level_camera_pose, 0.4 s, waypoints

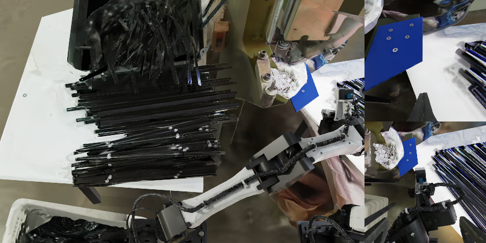R 465 655 427, -1 89 45, 100 1 0, 94. L 439 907 514, -13 52 84, 99 9 10, 0. Camera 963, 0 88 47, 100 0 0
R616664357499589545600501500094 L610727378487552584599509510000

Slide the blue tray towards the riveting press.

L609728381486551585599501515000
